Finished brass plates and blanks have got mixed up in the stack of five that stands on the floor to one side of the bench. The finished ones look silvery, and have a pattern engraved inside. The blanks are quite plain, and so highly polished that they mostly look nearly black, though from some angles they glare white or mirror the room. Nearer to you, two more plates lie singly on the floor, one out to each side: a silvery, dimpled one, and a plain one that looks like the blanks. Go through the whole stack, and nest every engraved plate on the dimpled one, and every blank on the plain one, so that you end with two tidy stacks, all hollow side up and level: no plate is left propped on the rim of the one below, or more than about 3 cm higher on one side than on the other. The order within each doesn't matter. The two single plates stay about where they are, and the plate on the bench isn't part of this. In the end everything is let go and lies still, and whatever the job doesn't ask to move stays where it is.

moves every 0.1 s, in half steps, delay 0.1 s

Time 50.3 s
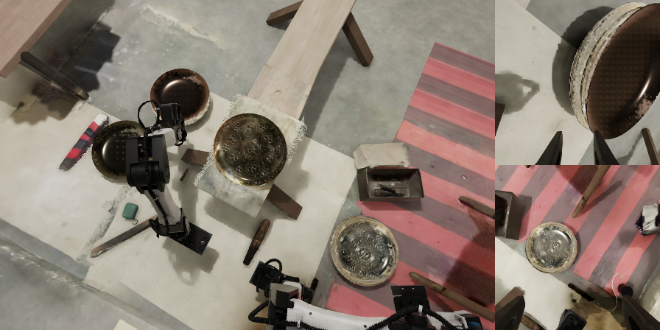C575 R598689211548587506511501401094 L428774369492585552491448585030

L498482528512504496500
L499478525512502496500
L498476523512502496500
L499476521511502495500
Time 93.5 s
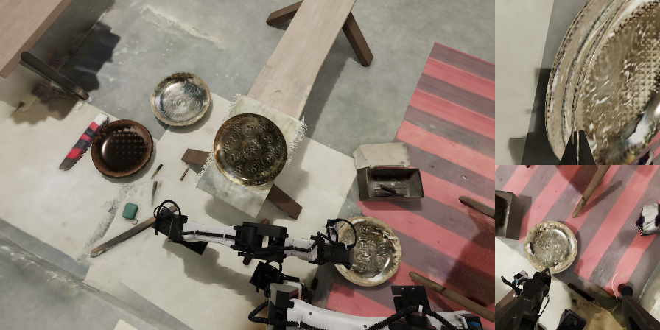C575 R598689211548588506511501401094 L587791245555584504583446489002

L461542506502502517514
L491506504497498504513
L488504504498498505516
L476510505498498510506
L469502504497498513510
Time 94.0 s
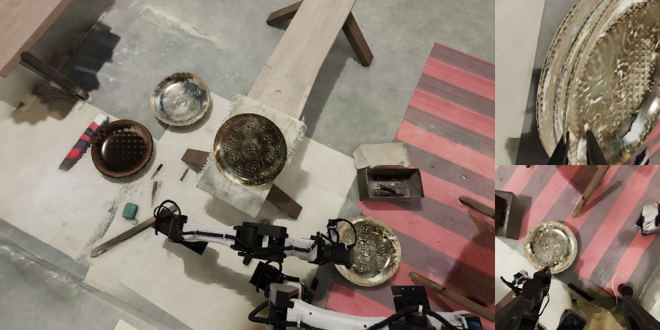C575 R598689211548588506511501401094 L588790244557582503582443489018

L458494505497498513507
L445478505498498514508
L433468504499498516505
L424450509499496516500
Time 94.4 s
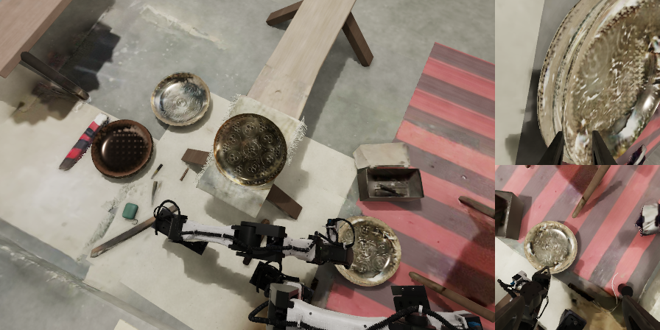C575 R598689211548588506511501401094 L588788245559581503581442489028

L426430513498496514500
L419404525496494511500
L411388536497490508500
L397388549496488511500
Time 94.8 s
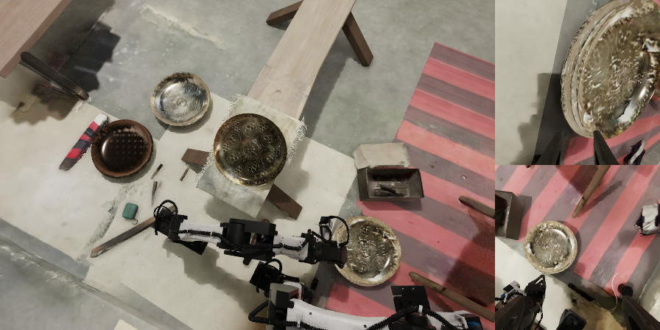C575 R598689211548588506511501401094 L579780246557582503582444488030

L391392559496486511500
L387402570496482513500
L380410569496482515500
L378416565496482518500
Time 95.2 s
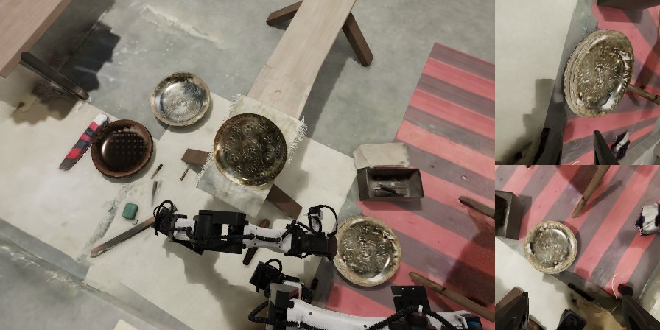C575 R598689211548588506511501401094 L565757254560580506580441493030

L374422561496482518500
L374428561494482519500
L370438558494480519500
L375450554493480521500
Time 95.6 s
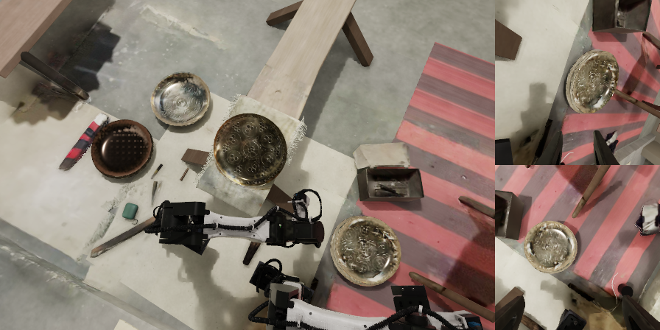C575 R598689211548588506511501401094 L552739263561579510579439499030

L378460547493482521500
L383470543491482522500
L386478539491482522500
L386482537491482522500
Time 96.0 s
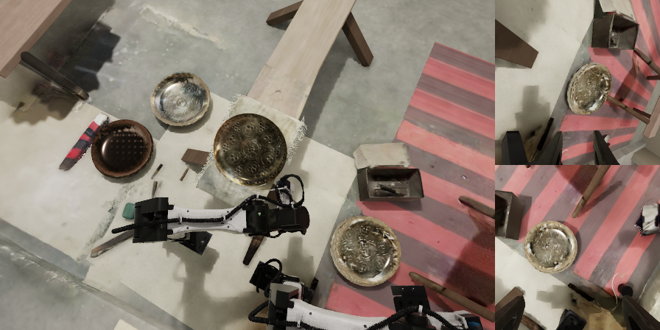C575 R598689211548588506511501401094 L542728271561578514579438504030

L388486536490482521500
L388490536490480521500
L388492536487478520500
L388498536487476520500
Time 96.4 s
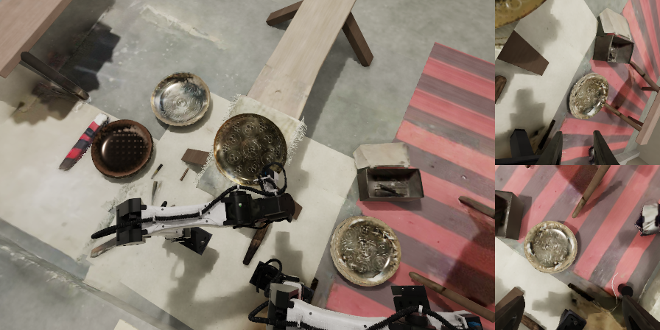C575 R598689211548588506511501401094 L529719279559578520578438512030

L388502536487476518500
L387508534487474518500
L388512531486474516500
L390516530486472516500
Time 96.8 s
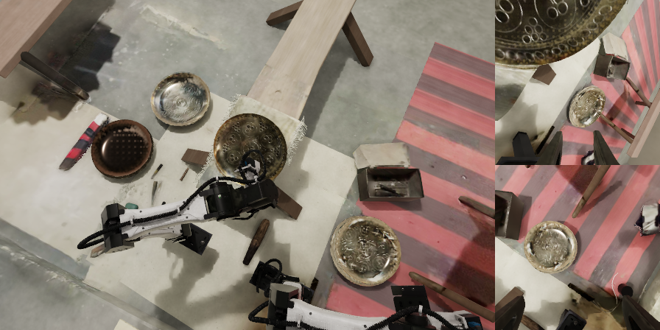C575 R598689211548588506511501401094 L519715287556578526576438521030

L390520530483470515500
L392526530482468513500
L393530527482466513500
L395536523481466512500
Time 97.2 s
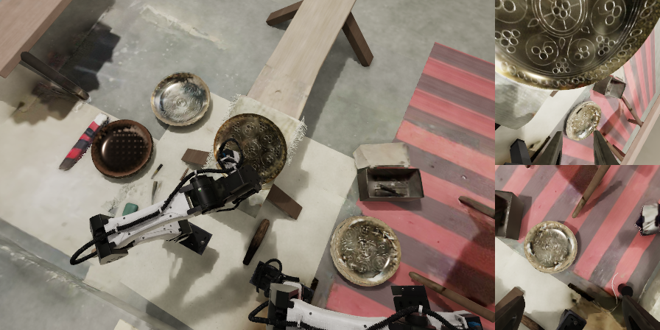C575 R598689211548588506511501401094 L507713296551578535571438533030

L397536522482466509500
L400536523482464509500
L403536521481462507500
L406534518481462507500
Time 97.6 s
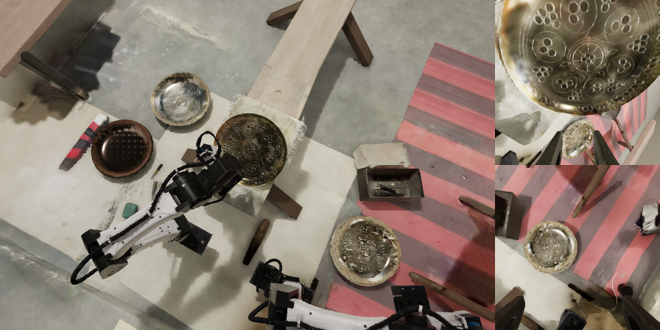C575 R598689211548588506511501401094 L492714306543579545562439549030

L405536516482462504500
L407532515481460503500
L409532514481460503500
L413532514482462500500
